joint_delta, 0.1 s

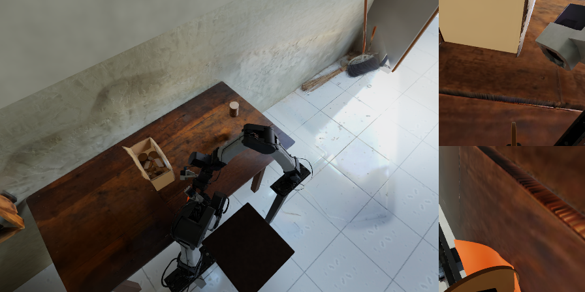R joints 46 125 70 -2 -46 40, 237 106 12, -25 77 -59, 21 -55 -81, 0. L joints -65 100 21 27 -59 -52, 245 123 28, 91 7 -41, 11 -99 7, 2. Camera -175 300 1147, 41 -35 -84, -65 -76 0

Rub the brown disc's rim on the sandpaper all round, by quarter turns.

R502507501477516498500 L459478451492476508498
